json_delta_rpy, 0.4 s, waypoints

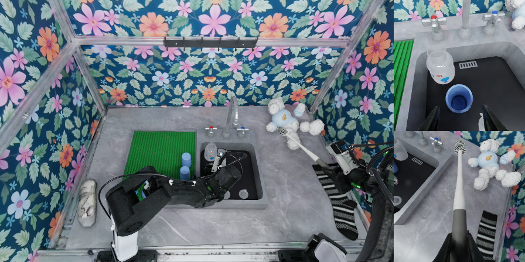R 230 -354 244, 71 20 -68, 44 -88 20, 19. L 320 -16 97, 84 -17 -52, -19 -98 1, 51. Camera -116 86 856, 63 -2 -77, -1 -100 1

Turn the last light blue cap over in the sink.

{"right": {"position": {"x": 0.0, "y": 0.1, "z": 0.1}, "grip": 0.00}, "left": {"position": {"x": 1.9, "y": 2.1, "z": -2.5}, "rotation": {"roll": 0.6, "pitch": -1.5, "yaw": 1.1}, "grip": 0.54}}
